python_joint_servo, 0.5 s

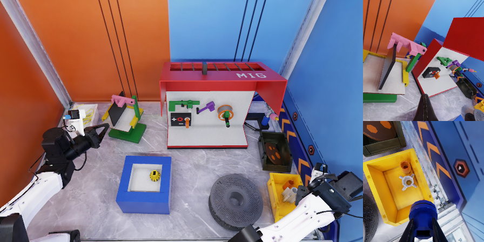R joints -61 54 49 -57 -9 -36, 130 -490 167, 36 -33 -87, -42 -89 17, 24. L joints 3 70 36 25 38 -26, 376 218 255, 81 -58 -12, -45 -73 51, 0. Camera -127 -58 873, 65 -1 -76, -1 -100 0
right.servo_j([-1.057, 0.939, 0.863, -0.998, -0.150, -0.633])
right.gripper.move(0.024)
left.servo_j([0.051, 1.226, 0.637, 0.445, 0.663, -0.456])
left.gripper.move(0.000)

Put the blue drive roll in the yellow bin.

right.servo_j([-1.124, 1.071, 0.694, -0.928, -0.226, -0.730])
right.gripper.move(0.012)
left.servo_j([0.050, 1.227, 0.647, 0.479, 0.653, -0.459])
